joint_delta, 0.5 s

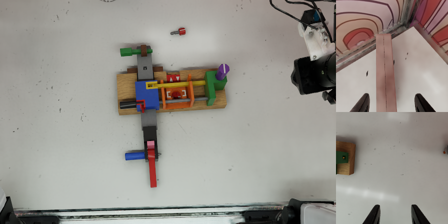R joints -2 78 71 -66 -2 -14, 289 -313 181, 31 2 -95, 19 -98 4, 40. L joints 4 140 125 -43 -32 -44, 581 434 105, 41 56 -72, 83 -55 5, 54. Camera 0 0 854, 31 -5 -95, -3 -100 4

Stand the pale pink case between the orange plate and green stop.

R487455492525474532499 L500525517481466479499
